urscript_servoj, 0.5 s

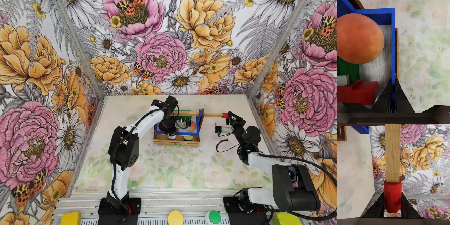R joints 0 76 25 52 -12 -90, 397 -268 213, 98 21 -1, 1 0 100, 30. L joints -32 117 104 -64 22 60, 342 19 127, -3 -42 -91, -100 8 0, 5. Camera -126 71 889, 63 -1 -78, -1 -100 0
servoj([0.0084, 1.3344, 0.4343, 0.8992, -0.2061, -1.5623]) # right
rq_move(173) # right
servoj([-0.5534, 2.0397, 1.8071, -1.1218, 0.3794, 1.0508]) # left
rq_move(242) # left

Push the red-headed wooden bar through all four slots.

servoj([0.1527, 1.3618, 0.4500, 0.9182, -0.0465, -1.5587]) # right
rq_move(255) # right
servoj([-0.5534, 2.0397, 1.8070, -1.1215, 0.3794, 1.0476]) # left
rq_move(255) # left
